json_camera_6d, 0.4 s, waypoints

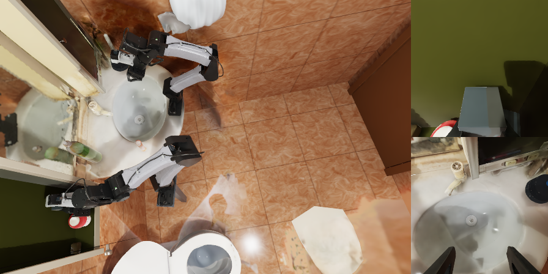R -339 -288 995, -63 26 74, 4 -93 36, 60. L -504 241 776, -94 23 24, -14 -92 36, 28. Camera 1058, 0 -35 -94
{"right": {"position": [-0.339, -0.288, 0.995], "rotation": [-0.779, -0.251, -0.574, 0.036, -0.932, 0.360], "gripper": 0.060}, "left": {"position": [-0.504, 0.241, 0.776], "rotation": [-0.306, -0.306, -0.902, -0.138, -0.923, 0.360], "gripper": 0.028}}

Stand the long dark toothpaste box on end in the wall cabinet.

{"right": {"position": [-0.339, -0.288, 0.995], "rotation": [-0.777, -0.243, -0.581, 0.023, -0.933, 0.360], "gripper": 0.060}, "left": {"position": [-0.509, 0.245, 0.779], "rotation": [-0.291, -0.294, -0.911, -0.165, -0.922, 0.350], "gripper": 0.013}}
